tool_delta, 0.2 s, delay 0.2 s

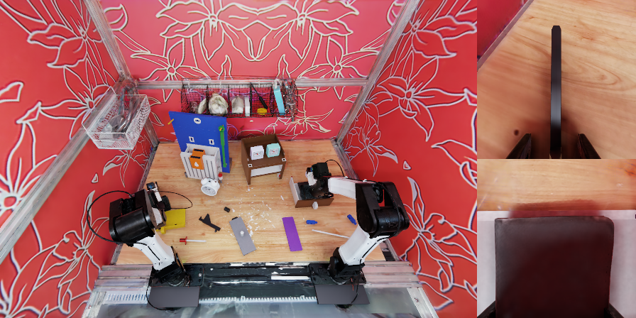R 345 845 505, -2 93 36, 100 -1 6, 74. L -398 849 476, -29 63 72, 93 0 37, 39. Camera 862, -1 75 66, 100 1 0

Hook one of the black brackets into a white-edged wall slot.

R497499501500498500493 L502502501500500501501
